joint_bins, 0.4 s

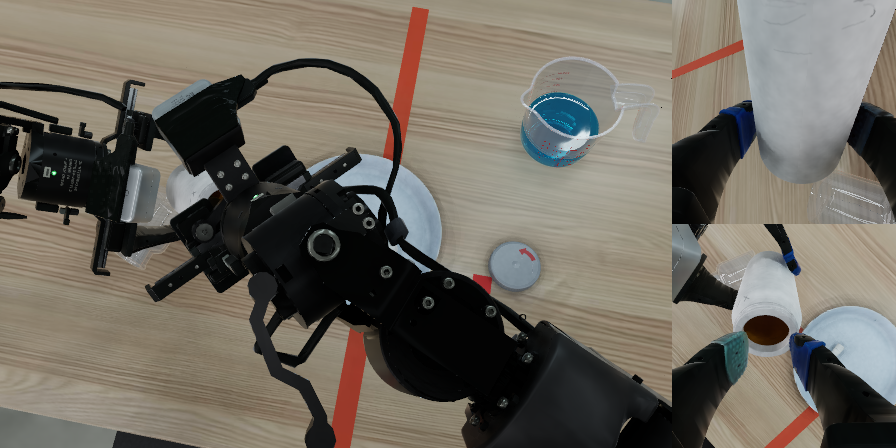R joints 27 5 -64 98 19 -21 -67, 258 107 172, 44 44 -79, 72 -69 2, 25. L joints -36 -40 64 39 26 -22 -62, 301 155 92, 21 -82 -53, -88 8 -47, 50. Camera 57 -6 656, 38 6 -92, 15 -99 0

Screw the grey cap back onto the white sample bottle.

136 136 126 140 138 127 115 182 128 128 128 128 128 128 128 68
